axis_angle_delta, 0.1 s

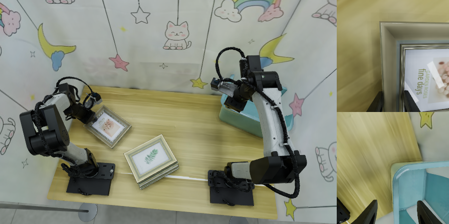R 269 -268 249, 29 10 -95, 88 -41 22, 54. L 248 358 39, 17 -24 -96, -54 -83 12, 26. Camera -162 -40 955, 46 3 -89, 7 -100 1

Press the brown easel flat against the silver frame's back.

right position: -2.4 -3.8 -1.9; rotation: -0.11 0.90 0.42 4.5; gripper: 5.4
left position: -1.6 -0.1 -1.6; rotation: 0.06 0.99 -0.16 3.7; gripper: 0.0
